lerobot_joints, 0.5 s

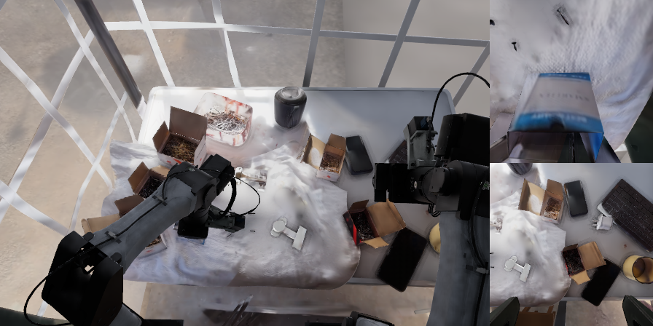R joints -14 77 97 -84 -5 -11, 272 -301 303, 45 -2 -89, -2 -100 1, 92. L joints -32 97 71 -70 -9 61, 246 125 90, -1 18 -98, -100 6 2, 3. Camera -6 -19 903, 47 2 -88, 2 -100 -2
{"right_j1.pos": -13.9, "right_j2.pos": 76.6, "right_j3.pos": 97.0, "right_j4.pos": -83.8, "right_j5.pos": -5.2, "right_j6.pos": -11.5, "right_grip.pos": 100, "left_j1.pos": -32.3, "left_j2.pos": 97.1, "left_j3.pos": 70.9, "left_j4.pos": -69.7, "left_j5.pos": -8.6, "left_j6.pos": 60.8, "left_grip.pos": 3}

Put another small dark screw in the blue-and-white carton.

{"right_j1.pos": -13.9, "right_j2.pos": 76.6, "right_j3.pos": 97.0, "right_j4.pos": -83.8, "right_j5.pos": -5.2, "right_j6.pos": -11.5, "right_grip.pos": 100, "left_j1.pos": -32.1, "left_j2.pos": 98.0, "left_j3.pos": 70.1, "left_j4.pos": -68.0, "left_j5.pos": -8.4, "left_j6.pos": 62.0, "left_grip.pos": 15}
